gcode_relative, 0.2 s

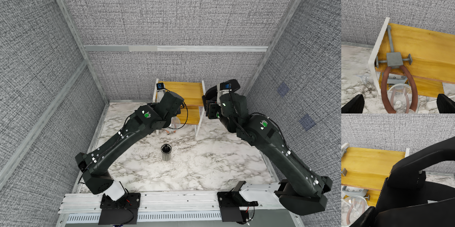R 307 -145 437, 93 8 -37, 9 -100 -1, 59. L 333 74 400, 88 -1 -47, 7 -99 14, 91. Camera -135 58 882, 65 -2 -76, -1 -100 1

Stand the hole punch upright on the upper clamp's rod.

T1 G91 G1 X0.0 Y0.0 Z0.0 A0.0 B0.0 C0.0 S18.9
T2 G91 G1 X-0.7 Y-7.0 Z-2.5 A1.4 B0.9 C0.1 S92.0
